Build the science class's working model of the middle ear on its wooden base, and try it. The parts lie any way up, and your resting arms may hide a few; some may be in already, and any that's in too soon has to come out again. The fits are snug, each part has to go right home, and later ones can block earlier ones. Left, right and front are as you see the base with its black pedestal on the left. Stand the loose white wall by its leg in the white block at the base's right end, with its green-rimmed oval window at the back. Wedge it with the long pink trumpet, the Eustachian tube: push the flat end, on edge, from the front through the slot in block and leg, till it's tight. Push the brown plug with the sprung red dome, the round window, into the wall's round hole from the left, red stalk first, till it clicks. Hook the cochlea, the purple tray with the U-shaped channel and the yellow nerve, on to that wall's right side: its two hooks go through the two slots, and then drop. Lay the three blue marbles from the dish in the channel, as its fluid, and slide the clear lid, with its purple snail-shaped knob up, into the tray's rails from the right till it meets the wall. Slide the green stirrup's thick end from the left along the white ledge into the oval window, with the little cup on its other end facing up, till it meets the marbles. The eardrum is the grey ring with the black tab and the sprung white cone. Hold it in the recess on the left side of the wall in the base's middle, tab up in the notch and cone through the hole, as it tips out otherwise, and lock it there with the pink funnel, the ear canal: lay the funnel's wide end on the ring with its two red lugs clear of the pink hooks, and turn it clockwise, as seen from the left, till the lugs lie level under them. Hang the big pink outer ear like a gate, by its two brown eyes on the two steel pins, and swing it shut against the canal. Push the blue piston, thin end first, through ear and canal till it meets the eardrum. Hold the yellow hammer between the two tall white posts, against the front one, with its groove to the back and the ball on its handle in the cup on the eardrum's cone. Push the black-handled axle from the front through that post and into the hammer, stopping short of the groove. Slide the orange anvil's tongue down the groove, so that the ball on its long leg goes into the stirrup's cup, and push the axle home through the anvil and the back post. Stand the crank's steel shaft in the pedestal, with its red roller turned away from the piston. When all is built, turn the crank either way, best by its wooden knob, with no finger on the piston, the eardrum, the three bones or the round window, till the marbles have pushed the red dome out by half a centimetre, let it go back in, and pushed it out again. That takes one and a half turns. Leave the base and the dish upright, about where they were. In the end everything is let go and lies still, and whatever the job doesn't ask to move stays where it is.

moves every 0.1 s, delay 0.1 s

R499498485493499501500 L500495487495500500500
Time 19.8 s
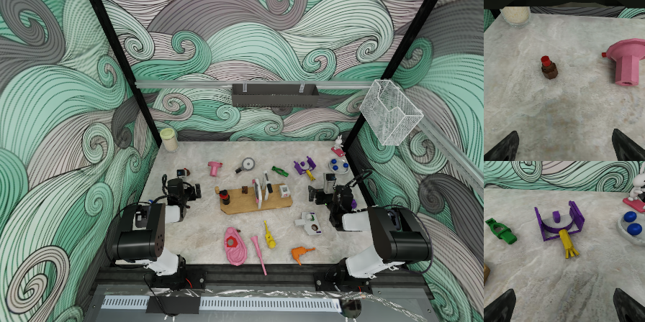C550 R590699380492542590600500509096 L434701381496555584600496507096

R498496471487499501500 L501490473491500499500
R490480462490491502500 L508474469495506498500
R481471459495482503500 L515463471500513498500
R478479457496475503494 L520472471502520498500
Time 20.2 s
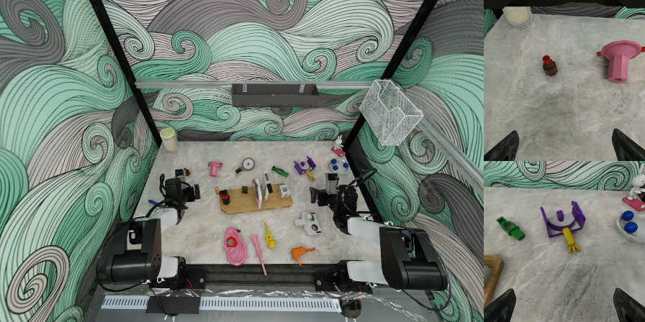C550 R589691374489545589599501512096 L435694376498556583600496505096

R477488455496471503494 L522483470502525498500
R478492453497470503487 L524491468501527498492
R479489452498470503490 L526491467502528498492
R480489459499474503495 L524490472503525499495
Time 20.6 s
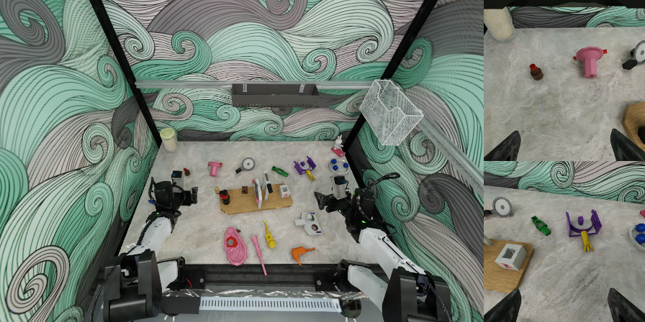C550 R586682361467543584594502535080 L439685367517551584598493484089

R481484460501474503490 L524488470504526499492
R483477460503473502490 L525487467504527499492
R486476469504478502495 L521490472503523498495
R485472469505478502500 L522488471504523498491
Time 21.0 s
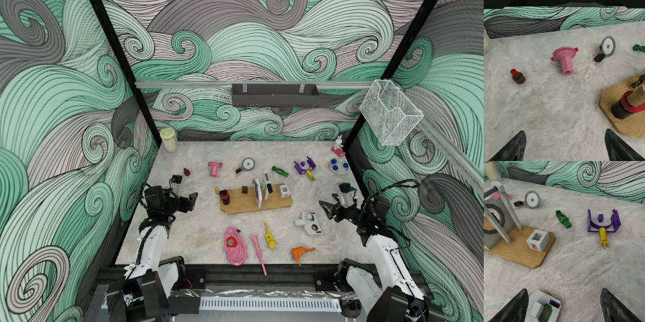C550 R586678351453542577586503551071 L443681359534547581593493464081

R486474466505478502500 L521486470505524498492
R488478472504483502500 L517485476505519499500
R490478477504485502500 L517478476507520499500
R490480480503486503500 L517474475509521500500
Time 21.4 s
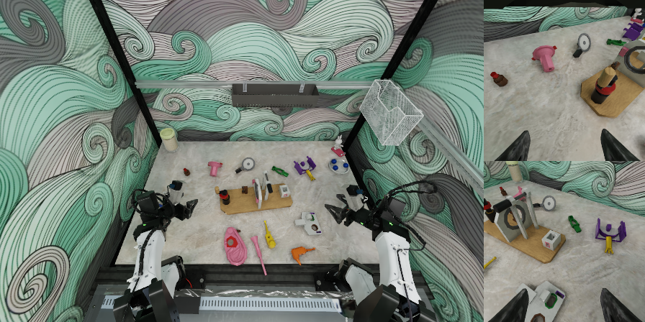C550 R586673345444540572579499562071 L446680352546546576587492452073

R492481485503489504500 L514474476509520500500
R492485489503492504500 L514477478508518500500
R490491491502494504500 L514481481506516499500
R491490493502496504500 L512484484505513498500
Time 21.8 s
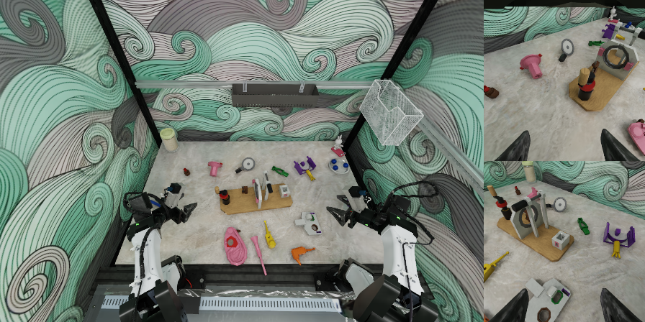C550 R585670342438540567573499568071 L448674347557542571578497438073

R494489495502497504500 L510486488505510498500
R494489496502498504500 L509486490504509498500
R496490497502498503500 L507484492505508498500
R497493499 L505481493505508497500
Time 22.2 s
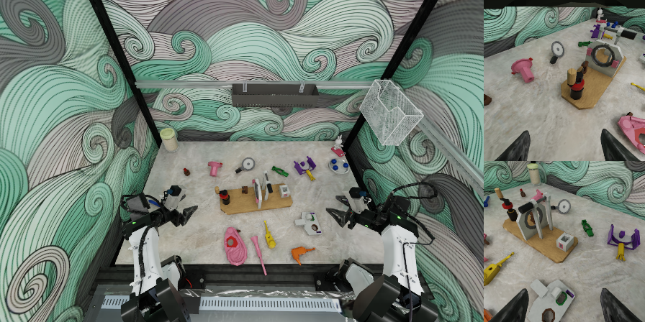C550 R583669341435538566572500570071 L449672344562541567574499433073

R499496500 L505482493505507497500
L506485494504506497500
L506488495504504497500
L505488496504503497500
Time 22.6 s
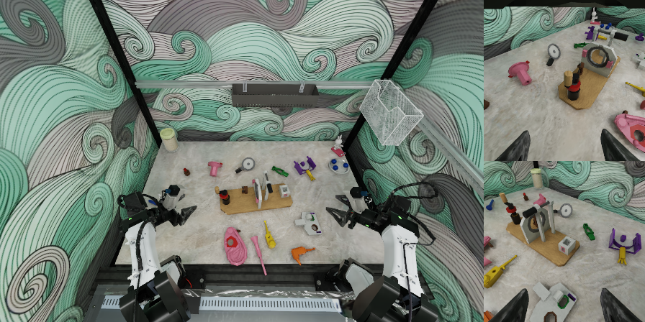C550 R583668341434536566571501570071 L449671343565540565571498430073

L504488497503503497500
L504489497503503498500
L504490498503502498500
L503494499
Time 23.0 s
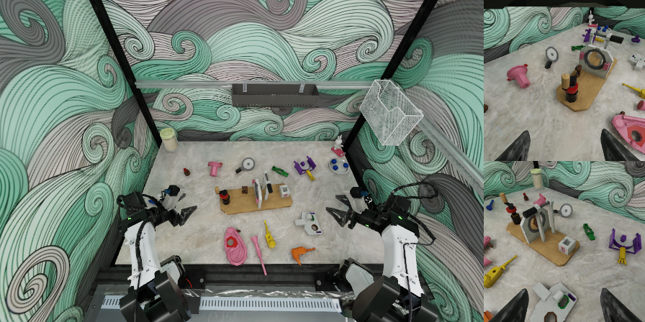C550 R583668341434536566571501570071 L450669343566538565570499429073

L501497499
hold
hold
hold
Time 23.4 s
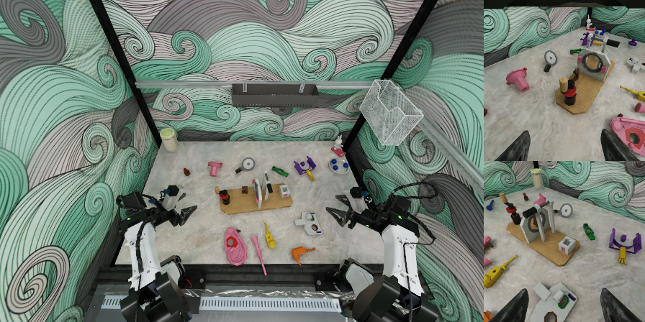C550 R583668341434536566571501570071 L450668343567536565570499428073

hold
L501502494492501504500
L503504487485502508500
L501500486480504515500
L500499486478505519500
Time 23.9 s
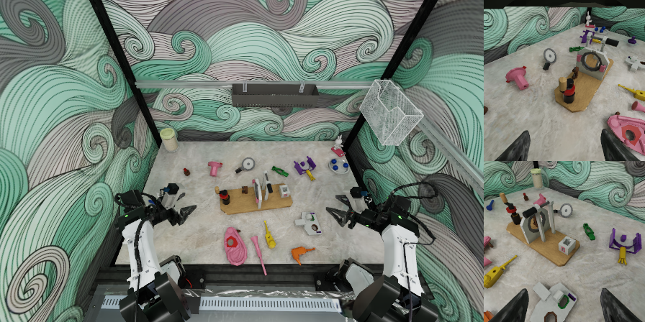C550 R583668341434536566571501570071 L450666342566542562569498428073

L499498491478508521495
L497499494479509521495
L497501499480510522493
L496501501481510522495
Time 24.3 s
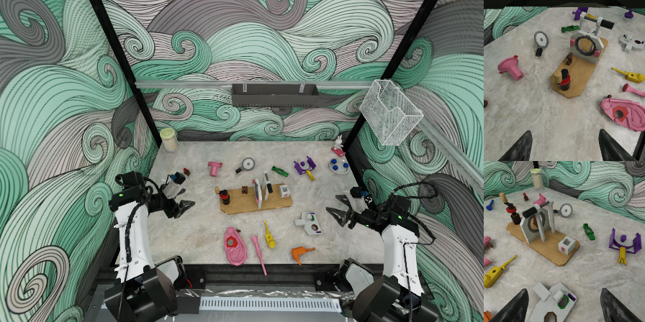C550 R583668341434536566571501570071 L450660343561564546561498421067

L497502505482510523493
L496503509483510524495
L498505513484510524493
L499507517485509525495
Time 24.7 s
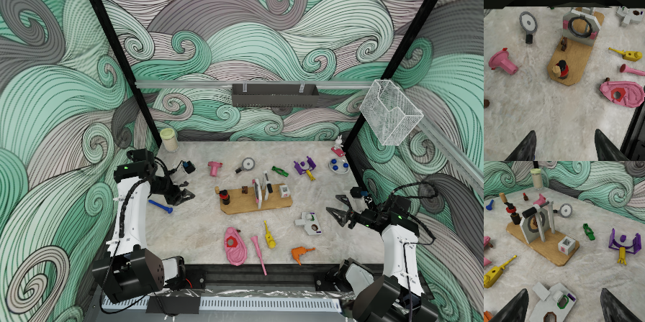C550 R583668341434536566571501570071 L452657348553579531551499414060

L503510520487508525493
L506511523488507526500
L510514525489506526493
L513516527491505526495
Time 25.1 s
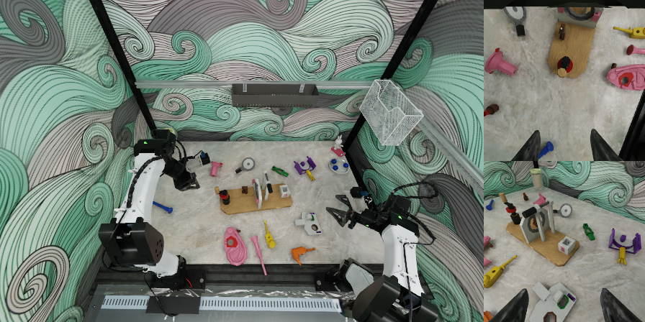C550 R583668341434536566571500570071 L457657358536592516536502407050

L506516517493501521500
L509517513494501519495
L514517513495502519495
L517516517496503518500
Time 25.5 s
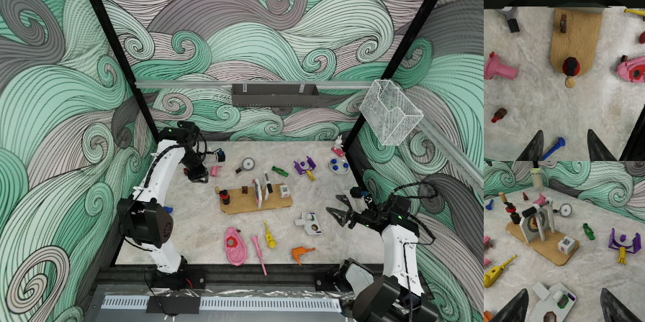C550 R583668341434537566571500570071 L464660364521597509529503404043

L523523515496504517500
L522526512497503518500
L523527510497503518500
L522528506497503518500
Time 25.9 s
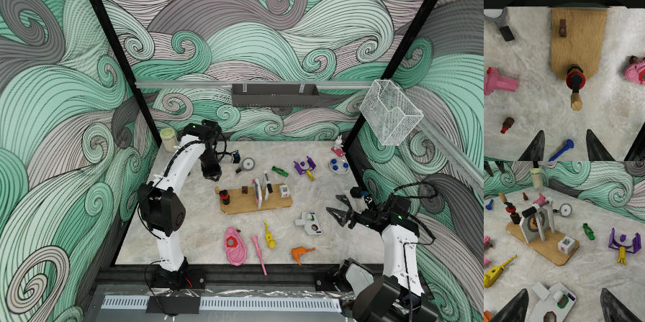C550 R583668341434537566571500570071 L475666369509599506519504402043

L516528503497502517500
L510526499498501515500
L506522500499500513500
L502515500500499510500
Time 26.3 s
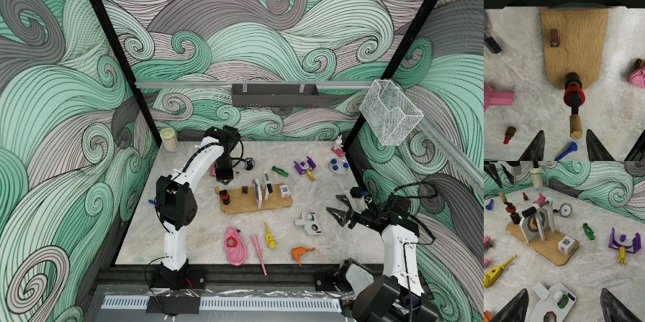C550 R583668341434537566571500570071 L482673369499600503514503401043

L498516499499499510500
L495517497498499509500
L494518495497499509500
L494520493496499509500
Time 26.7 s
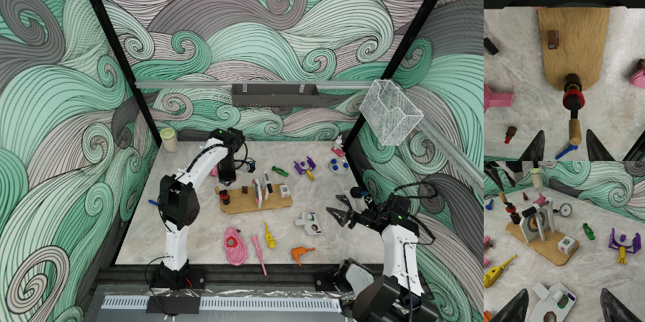C550 R583668341434537566571500570071 L482675369496600503514503401043

L495519494497499509500
L495519494497500509500
L496519493497500509500
L495516495497500508500
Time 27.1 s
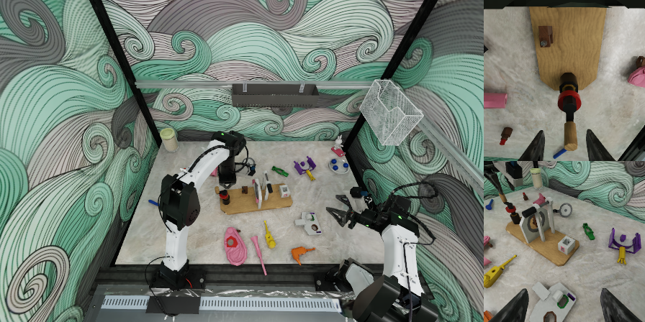C550 R583668341434537566571500570071 L482677367493600500513501401043

L495514496498499507500
L495512498498499507500
L495511498498499507500
L495511498498499506500
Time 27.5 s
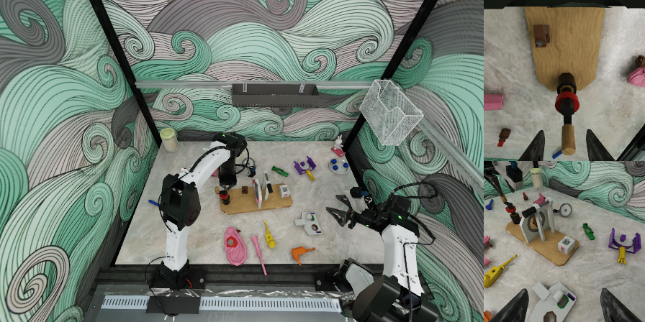C550 R583668341434537566571500570071 L482678367492600499513500401043

L495510498499499506500
L496508497499499505500
L497506498499500504500
L498503500
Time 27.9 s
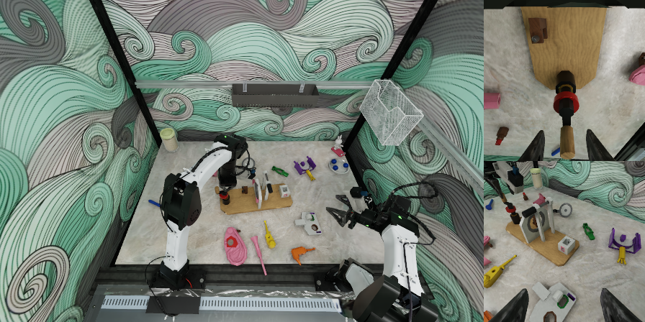C550 R583668341434537566571500570071 L481681366488599499513500401043

L499501500
hold
hold
hold
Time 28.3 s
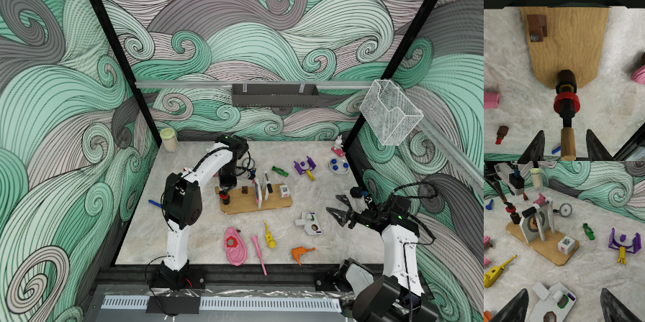C550 R583668341434537566571500570071 L481681366486599498513500401043

L499507501501500499500
L499514503502499499500
L499513504
L500509505503499498500
L500507505503499498500
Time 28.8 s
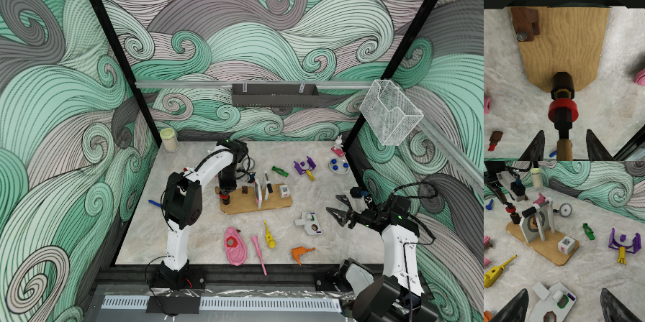C550 R583668341434537566571500570071 L480686365485599496513498401043

L498509502
L499504502502500498500
L499502503503500498500
L499501504503500497500
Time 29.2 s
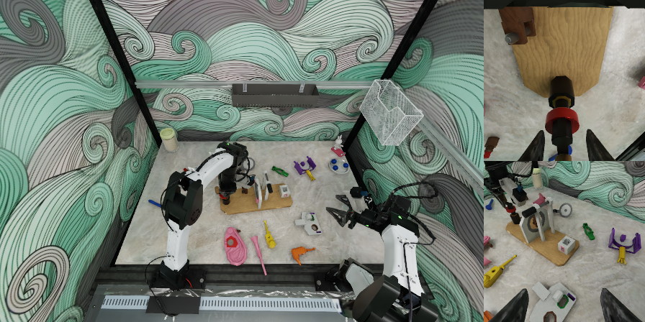C550 R583668341434537566571500570071 L480690365485599495513498401043

L498503502503500498500
L498502502503500498500
L498501503503499497500
L498498503503500497500
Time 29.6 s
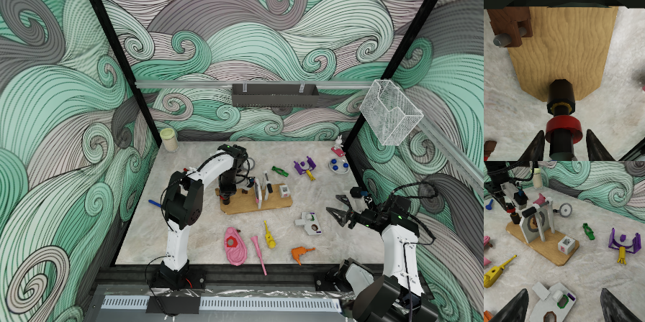C550 R583668341434537566571500570071 L480694364484599495513497401043

L499495504503500497500
L499492505504500497500
L499492504503499497500
L499492503503499497500
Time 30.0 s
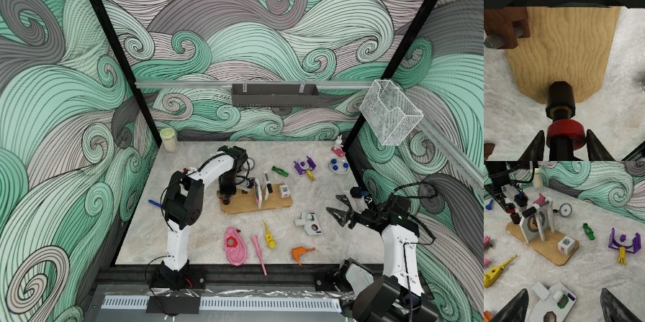C550 R583668341434537566571500570071 L480694364484599495513497401043

L498491503503499497500
L499492503503500498500
L500492502502500498500
L501496501
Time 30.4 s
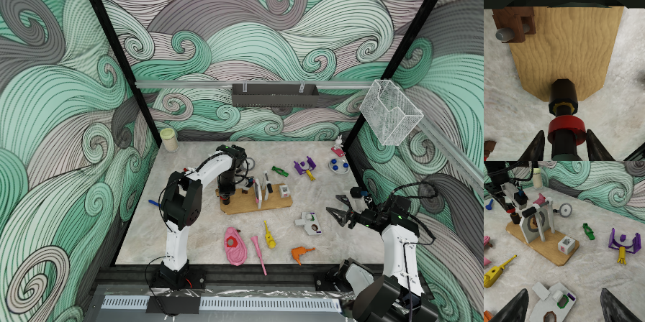C550 R583668341434537566571500570071 L479693365486599497515500401043

L501499500
hold
hold
L501499500500501500460
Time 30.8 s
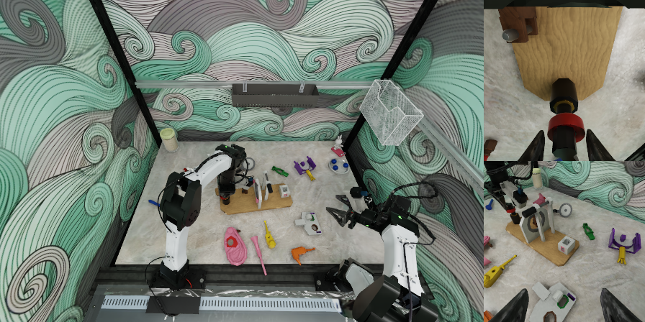C550 R583668341434537566571500570071 L479692365486599497514499401043

L501499500500500500460
L500498500500500500478
L500499499499500500480
L500500499499500500480
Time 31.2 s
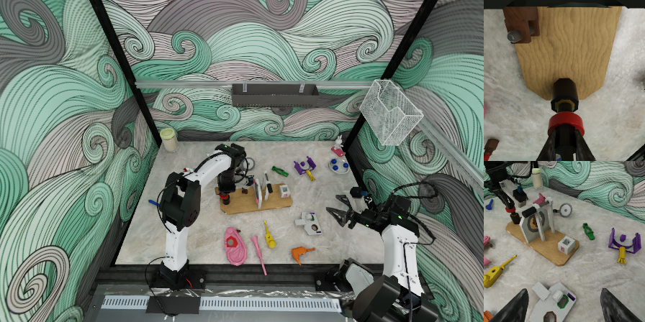C550 R583668341434537566571500570071 L479692365487599498514500401020

L500500499499500500480
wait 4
L501495499500501501490
L502491499
L502488499
L503487499
L502491499
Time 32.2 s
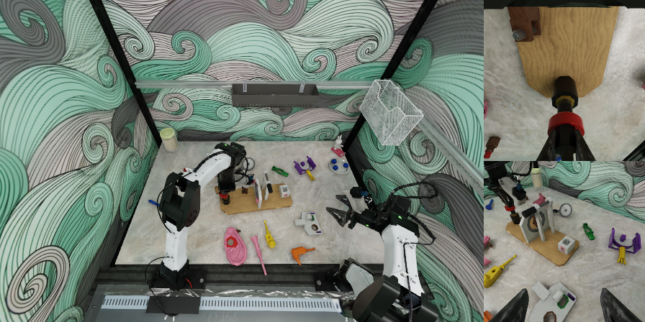C550 R583668341434537566571500570071 L479689365487599498514500401020

L502495500
L502498500
L502499500
L502499500
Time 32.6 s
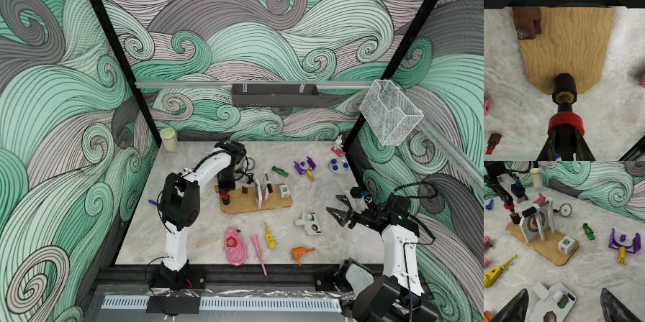C550 R583668341434537566571500570071 L479688365487599498514500401020

L502500500
hold
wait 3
L501497500
L501493500
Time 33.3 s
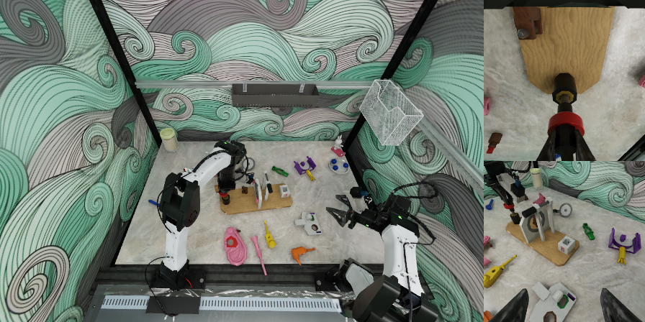C550 R583668341434537566571500570071 L479687365487599498514500401020

L500490500
L500490500
L500490499
L499490498
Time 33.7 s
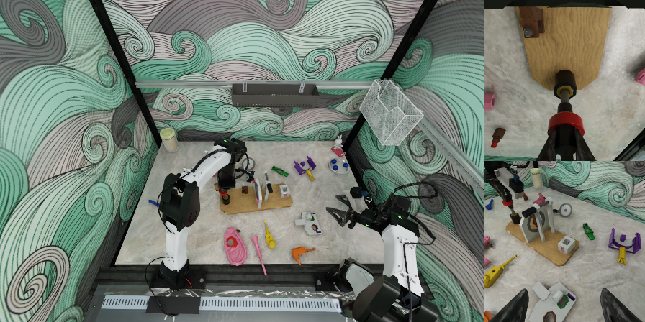C550 R583668341434537566571500570071 L480684366487599499514501401020

L499487498
L499484498
L499481500499498495490
L499481500499497490490
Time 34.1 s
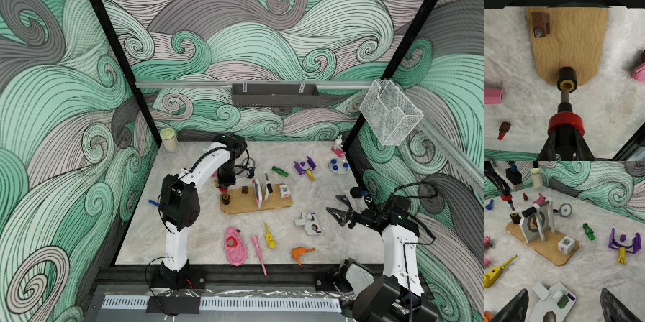C550 R583668341434537566571500570071 L480678366488599501514503401020

L496479500499496483490
L493472503501495478490
L490467507506495474490
L492465510510496471490
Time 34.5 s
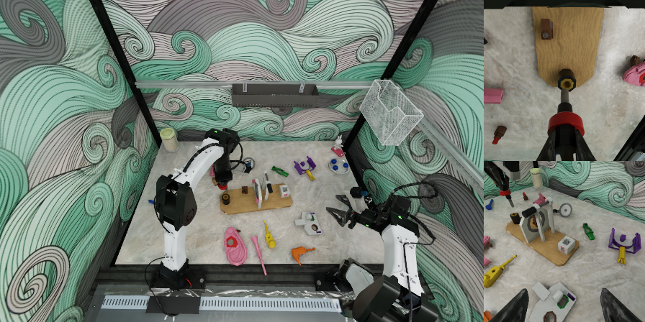C550 R583668341434537566571500570071 L477672368504600499520498402020

L492475509511498470490
L491488509511499470490
L489504506510499470490
L488511506511499470490
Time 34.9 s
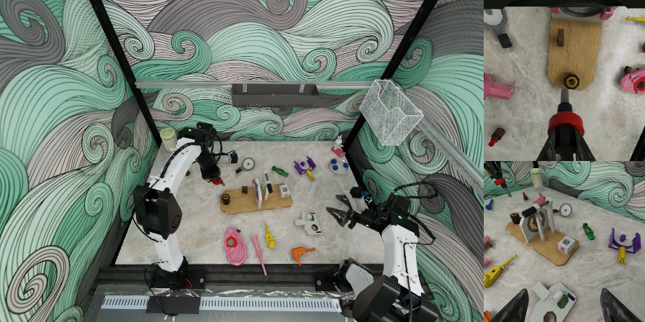C550 R583668341434537566571500570071 L471668367529596506527498404020

L488516501513499472490
L490517498514499474490
L495512499514501478490
L497511496513500480490
